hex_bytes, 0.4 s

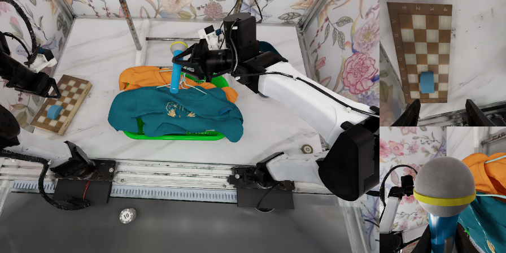R -30 441 377, -90 35 24, 35 93 -3, 29. L -472 562 355, 7 99 9, 96 -5 -26, 61. Camera 700, 0 92 38, 100 0 0

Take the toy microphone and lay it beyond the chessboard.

800800800800800800DB09BCDCD70C4379FF66C5A4
